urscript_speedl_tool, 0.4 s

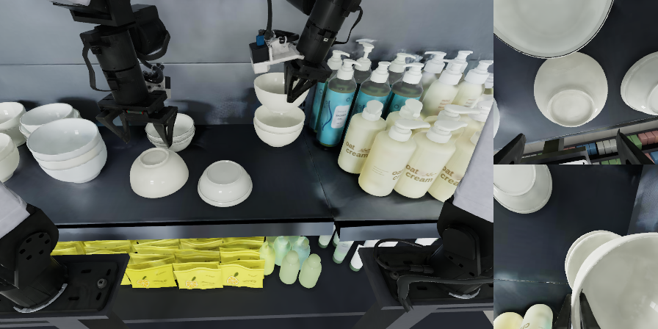R 94 236 493, -28 96 9, -18 -14 97, 6. L -197 285 404, 5 100 0, 97 -5 -22, 87. Camera 393, 0 66 75, 100 0 0

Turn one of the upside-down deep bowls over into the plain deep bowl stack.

speedl(in_tool([-0.001, -0.001, 0.003, 0.00, -0.03, 0.01]), a=5) # right
rq_move(255) # right
speedl(in_tool([0.000, 0.001, 0.002, 0.02, -0.02, 0.01]), a=5) # left
rq_move(12) # left
